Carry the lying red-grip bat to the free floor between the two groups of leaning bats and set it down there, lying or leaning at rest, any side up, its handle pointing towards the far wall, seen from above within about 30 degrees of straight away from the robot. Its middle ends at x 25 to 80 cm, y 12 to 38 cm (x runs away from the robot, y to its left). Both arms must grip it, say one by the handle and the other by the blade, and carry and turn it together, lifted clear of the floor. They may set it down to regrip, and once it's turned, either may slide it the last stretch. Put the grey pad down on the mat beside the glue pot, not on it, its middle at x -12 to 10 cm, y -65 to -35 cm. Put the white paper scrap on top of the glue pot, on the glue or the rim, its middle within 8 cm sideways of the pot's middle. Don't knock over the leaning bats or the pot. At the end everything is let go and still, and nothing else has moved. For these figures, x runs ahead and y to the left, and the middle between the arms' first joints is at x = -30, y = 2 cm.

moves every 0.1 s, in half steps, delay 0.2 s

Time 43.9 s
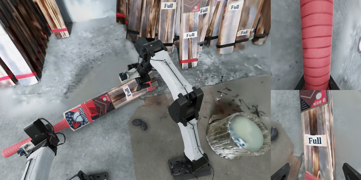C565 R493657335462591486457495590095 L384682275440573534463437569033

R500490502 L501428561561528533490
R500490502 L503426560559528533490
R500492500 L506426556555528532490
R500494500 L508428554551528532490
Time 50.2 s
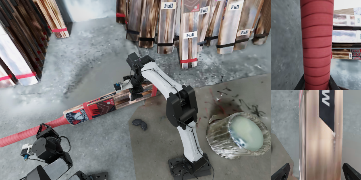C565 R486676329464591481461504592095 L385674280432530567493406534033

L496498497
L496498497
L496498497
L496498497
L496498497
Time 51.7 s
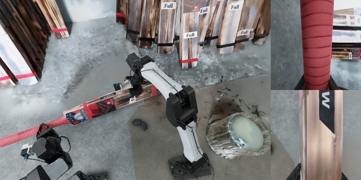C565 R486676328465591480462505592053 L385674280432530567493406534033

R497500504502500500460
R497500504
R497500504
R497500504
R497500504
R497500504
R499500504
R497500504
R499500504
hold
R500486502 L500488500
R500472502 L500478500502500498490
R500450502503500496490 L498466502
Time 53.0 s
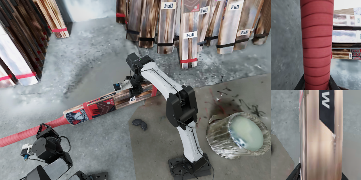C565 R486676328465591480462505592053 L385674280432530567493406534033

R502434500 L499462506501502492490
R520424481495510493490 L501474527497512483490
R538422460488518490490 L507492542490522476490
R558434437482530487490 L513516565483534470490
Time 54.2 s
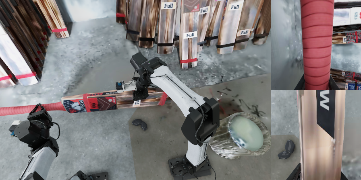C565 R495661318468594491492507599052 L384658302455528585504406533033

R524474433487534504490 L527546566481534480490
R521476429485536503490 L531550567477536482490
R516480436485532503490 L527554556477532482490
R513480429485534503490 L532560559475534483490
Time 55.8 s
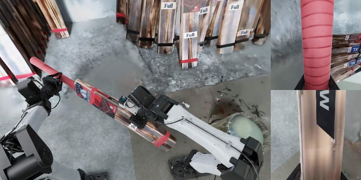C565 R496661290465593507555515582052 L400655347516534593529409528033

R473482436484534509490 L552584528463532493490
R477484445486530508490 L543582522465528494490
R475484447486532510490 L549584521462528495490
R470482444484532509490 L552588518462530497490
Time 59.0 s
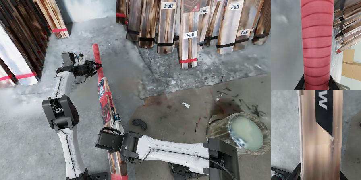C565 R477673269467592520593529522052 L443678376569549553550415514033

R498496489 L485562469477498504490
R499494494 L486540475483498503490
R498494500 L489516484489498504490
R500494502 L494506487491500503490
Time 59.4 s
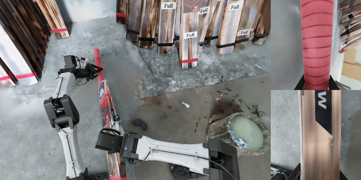C565 R477673267465592517593532520052 L442685374569553549551416520033

R503496505 L500504490494500501490
R505498505 L503500494
R505500505 L503500496
R505500505 L503500496
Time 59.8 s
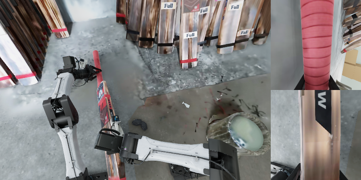C565 R476673266464592516592533520052 L440686373568555549552417521033

R507500505 L505502497
R507502505 L505502497
R507504505 L505504497
R507502505 L505504497
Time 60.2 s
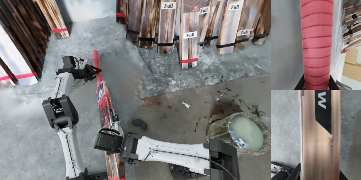C565 R476672266464592515592533520052 L440686373568555549552417521033

R507502505 L505502497
R507502505 L505502497
R507502505 L505502497
R505502505 L505502497496500499526
R505502505 L505502497496500499526
R503502505 L507500497498500498523
R481494505498508512490 L516494499507508493500
R466490506496512520490 L518490499510510492500
R466490506496512520490 L518492499510510492500
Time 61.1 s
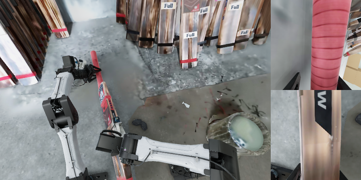C565 R481674266473595516594522527052 L438688373563560549554421529058

R467490504496512520490 L516490499509510494500
R471492505497508518490 L503468494511508496500
R475492506499506514490 L490444490513506498500
R481494507502504511490 L475422483512504500500
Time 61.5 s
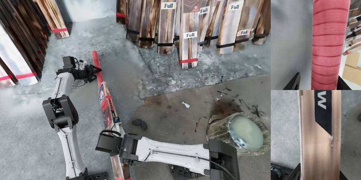C565 R479674265470594515594526523052 L440687372566558548552419526058

R486494508503500507490 L461394479514502502500
R488494508505500507490 L456374476515500505500
R489494514505498505490 L458364472517500505500
R486492520505498507490 L467364470517502505500
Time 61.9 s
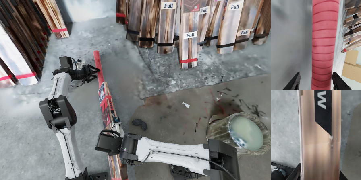C565 R478674265468594515593529521052 L435682369567556549552418523058

R486490524503498507490 L474372465515502505500
R488492520503498507490 L485408471509502504500
R485492526503496507490 L486414465509502506500
R482492531503496509490 L484412456509502506500
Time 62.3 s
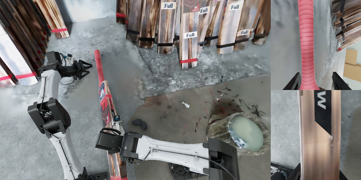C565 R477674268466593515593531519052 L430666366565554554555418517058

R479492539502494511490 L479400447511502508500
R478492531503494509490 L483410460511502506500
R473490536502494511490 L484408454512500514500
R468488543501494514490 L490414445513500521500
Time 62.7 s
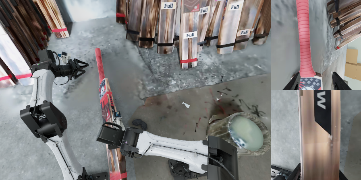C565 R477674273464592515593533518052 L426657361563554555557419514058

R462484552501494518490 L489412435511498528500
R456482563500494520490 L481410425514496537500
R451480566502494523490 L474418420513494541500
R448476562502492525490 L476438420509494540500
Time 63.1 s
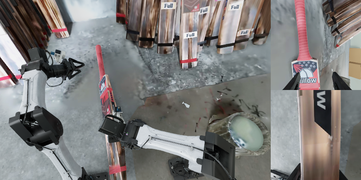C565 R476676280462591515592536517052 L426646353559557557564424510058

R442472563501492527490 L472456418507492542500
R437466566501492529490 L473468416504492545500
R436464562503492529490 L472474422503492541500
R435462566503492531490 L469466423504492543500
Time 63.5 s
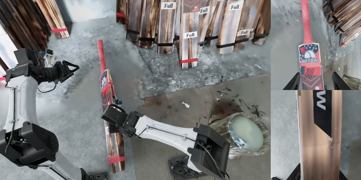C565 R474678289458590513591540514052 L425640339548564560576435509058

R433462567504490533490 L466464419504492545500
R434462563504490533490 L469470423502492543500
R431462569506490534490 L470466419504492545500
R430462571506488534490 L469468415502492545500
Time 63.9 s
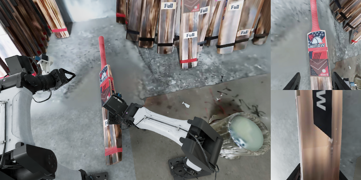C565 R471679298453587512588546511052 L423636328534570563586450510058

R431460569506488534490 L470472417501492541500
R432462573508488534490 L468468417500492543500
R432462575508488534490 L469470413500492545500
R433460569508488534490 L472474418499492540500
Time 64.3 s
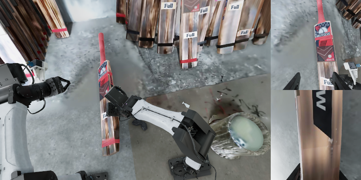C565 R467680307447584511585552509052 L421632316519574565594466511058

R431462577510488536490 L465490414493492541500
R430462581510488536490 L457506413486492542500
R433460567510488534490 L460516428483492536500
R432460575510488536490 L461522436480494531500
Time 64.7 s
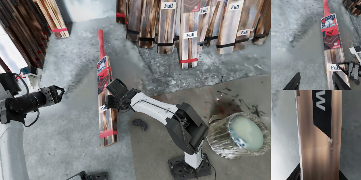C565 R464681317441580511581558507052 L418630305504576565598484513058

R500500500500500500490 L500500500500500500500
R500500500 L500500500500500500500
R506498487 L503496505
R508498487 L496494501
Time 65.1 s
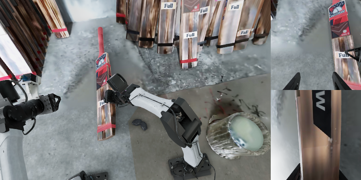C565 R462682323439578512579561505052 L416632300499579561599491513058

R507498485 L498494502
R505498485 L498494502
R507492485 L492494490499496506500
R507486485 L485494481498496512500
R506482487 L482494476498494514500
R506482487 L486494477498496514500
R506480487 L484494477496494513500
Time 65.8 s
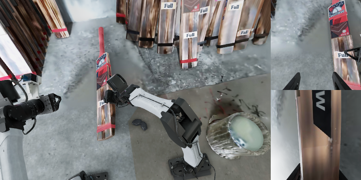C565 R462682323439578512579561505052 L416633300498579561599492513058

R506476487 L484498477496494513500
R506474487 L482502474494494513500
R506470487 L481504472494494513500
R506468487 L481502472494494513500
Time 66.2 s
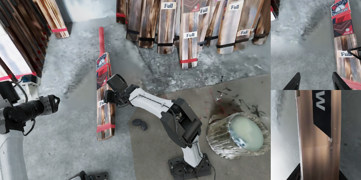C565 R462682323439578513579561505052 L415633298494580559599496514058

R506468487 L484500475494494511500
R506468487 L489496480496496509500
R506468487 L491494482497496508500
R506468487 L493494484497496506500
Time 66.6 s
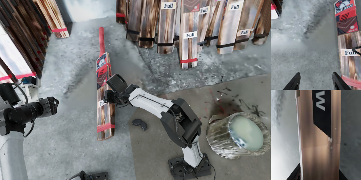C565 R462681322440579513580560505052 L413634297491581558599500515058

R506468487 L493494484497496506500
R504470487 L493494484499496504500
R500472490 L494492487
R493474495499498508490 L497494491
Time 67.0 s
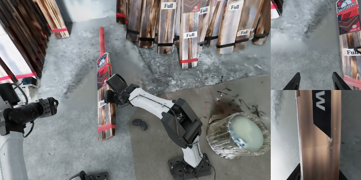C565 R463681322443581513582557506052 L412634296490582557599501516058

R486476498498498510490
R484478499500498512490
R482480501500498512490 L502504502
R484482501500498512490
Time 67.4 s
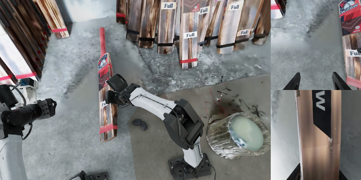C565 R465680321444582512583555506052 L412633295488581557599502517058

R484482501500498510490
R486484501502498511490
R485486503502498511490
R485486503503498509490
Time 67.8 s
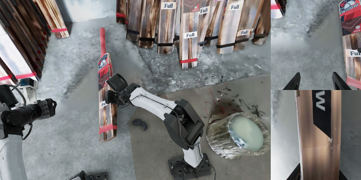C565 R464680321444582512583556505052 L412633295488581557599502517058

R487490502503498507490
R491492503503496505490
R493494503503496505490
R493494503504496503490
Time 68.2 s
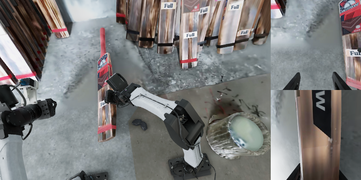C565 R464679321442580511581558504052 L412633295488581557599502517058

R493494503
R495496503
R495496503
R495496503
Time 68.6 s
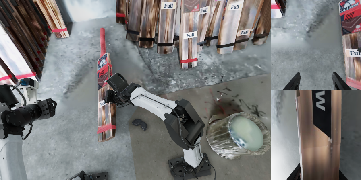C565 R463679321441580511581559504052 L412633295488581557599502517058

R495496505
R497496506
R499498508
R499498508
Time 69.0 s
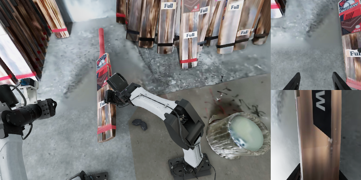C565 R463678320440580509580560505052 L412634295488582557599502517058

R499498508
R493496515504502503490
R490494523505502505490
R477492537506498511490
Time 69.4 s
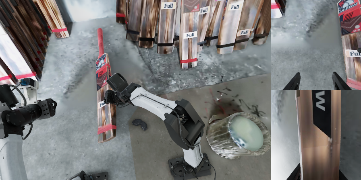C565 R463678320440580509580559506052 L412634295488582557599502517058

R469492549507496518490
R455500567506494523490
R446516576505492527490
R457530559505494519490
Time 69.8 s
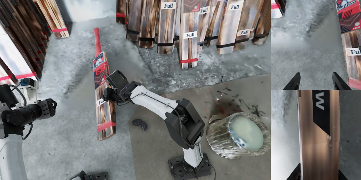C565 R460673325435575511576565508052 L412634295488582557599502517058

R463544546501494518490
R467548535499494518490
R468542529497494518490
R471544525495496517490
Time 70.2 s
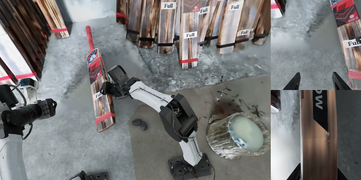C565 R456676333428569512570571512051 L412634295488582557599502517058

R476540520495496517490
R479540516493498517490
R481534513493498515490
R484536511494498513490
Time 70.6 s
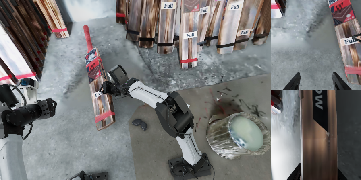C565 R454680336425565511566574513051 L412634295488581557599502517058

R486540508492498511490
R486544508492498511490
R488546508492500511490
R491548506492500511490
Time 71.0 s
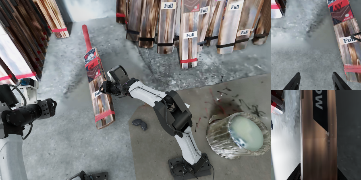C565 R452681337423563510563576513051 L412634295488581557599502517058

R493544503490500508490
R496540501490500508490
R496540499491500506490
R496540499491500504490
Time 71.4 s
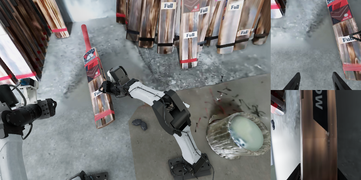C565 R452682338421561510562578513051 L412634295488581557599502517058

R498542500491500504490
R498542500493500505490
R499538496493500503490
R503530494492500501490
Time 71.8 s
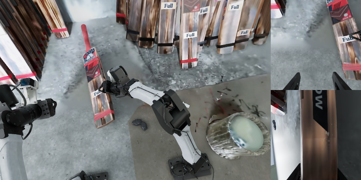C565 R451683339420559510560579513051 L412634295488581557599502517058

R503520492492500499490
R504516491492500499490
R504516491492500497490
R504514491492500497490
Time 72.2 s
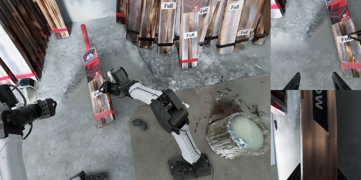C565 R451685339419558510558580513051 L412634295488581557599502517058

R506514491492500497490
R504514491492500497490
R504514491492500497490
R504512491492500497490
R506512491493500495490
R506512491495500495490
R505512493495500495490
R505512493495500495490
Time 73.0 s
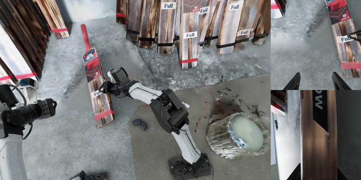C565 R451685339418557509558581513051 L412634295488581557599502517058

R505512493495500495490
R505512493495500495490
R505512493495500495490
R505510495495502495490
R505510495495502495490
R507510495495502495490
R507510497495502495490
R507510497497502495490
R507510497
R507510497
R507510497
R507510497
R507510497
R507510497497502495533
R507510497496502497533
R506508499499502496527
R506510509507502495500
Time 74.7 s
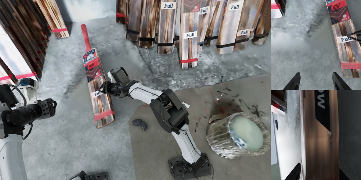C565 R451685337418557506557582509082 L412634295488581557599502517058

R506510511509502494500
R506508511511502494500
R506508511511502496500
R504506509509500497500
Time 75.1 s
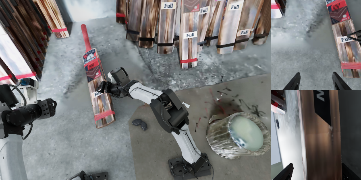C565 R451686337418558506558581508083 L412634295488581557599502517058

R503504505
R500504502
hold
hold
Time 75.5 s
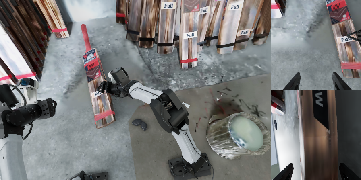C565 R451686338419559508559580511083 L412634295488581557599502517058

hold
R500504498
R500506498
R501506496
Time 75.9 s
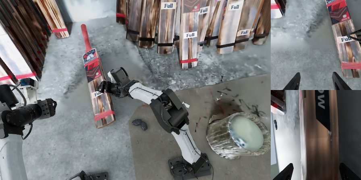C565 R451686339419558509559580512083 L412634295488581557599502517058

R503506496
R508496499
R514484502500500500500
R527460507504500503500
R542438514505500505500
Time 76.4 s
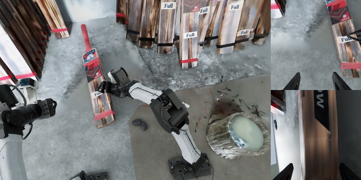C565 R451686338419558509559580512083 L412634295488581557599502517058

R565436522506498503500
R579444526504496501500
R567470514500494498500
R562488503504482491500
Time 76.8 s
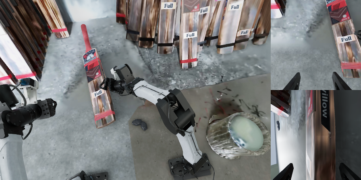C565 R459676342418555512557581515083 L412634295488581557599502517058

R556496494507468483500
R556476492516460480500
R557448498524456482500
R558440484528454483500
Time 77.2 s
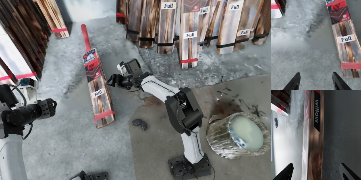C565 R468673345420560508560577524083 L412634295488581557599502517058

R559440466528454483500
R557446445529454485500
R554450437531454487500
R554468428531454485500
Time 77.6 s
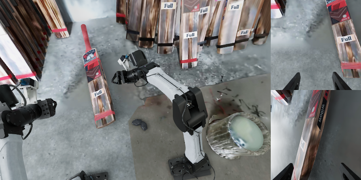C565 R476664344424565503558566548083 L412634295488581557599502517058

R557492419528456483500
R560516417524456480500
R559526419524458478500
R559526423526458478500
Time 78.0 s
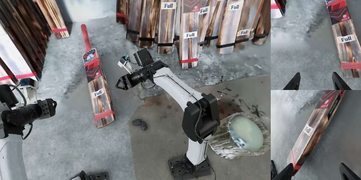C565 R482658333428569499549552570083 L412634295488581557599502517058

R558524425528458479500
R556520425530458479500
R554520424530458479500
R556522425531458477500
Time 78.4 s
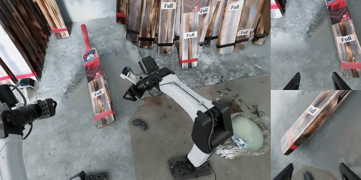C565 R490660322435576497538536585083 L412634295488581557599502517058

R552522424529458477500
R554526424529458477500
R556528425527458476500
R551538432519462475500
